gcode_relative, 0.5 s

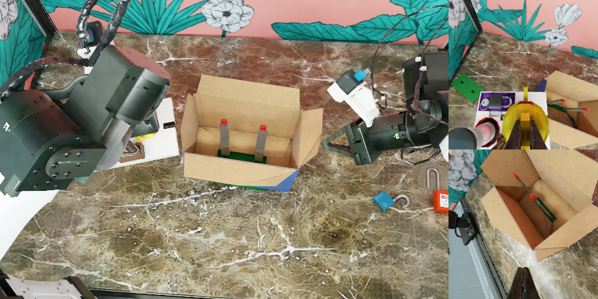R 301 -151 251, 11 72 -68, 65 -57 -50, 0. L 292 178 387, 71 13 -69, 24 -97 7, 9. Camera -3 3 873, 41 5 -91, 6 -100 -2

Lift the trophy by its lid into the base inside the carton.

T2 G91 G1 X-2.5 Y-83.6 Z29.4 A-0.2 B-4.4 C-14.0 S0.0
